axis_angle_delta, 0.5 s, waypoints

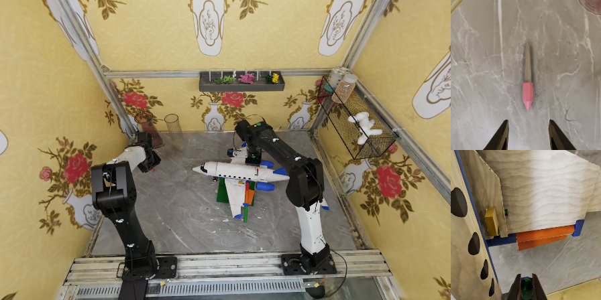R 398 -126 151, 18 -14 -97, 96 -18 20, 11. L 447 396 67, 33 24 -91, 67 -74 5, 40. Camera -109 17 849, 64 -1 -77, -2 -100 0

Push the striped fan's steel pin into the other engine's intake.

right position: 0.0 -0.4 0.0; rotation: -0.97 -0.24 -0.05 0.8; gripper: 0.8
left position: 0.0 0.0 0.0; rotation: -0.87 0.17 -0.46 0.1; gripper: 4.0
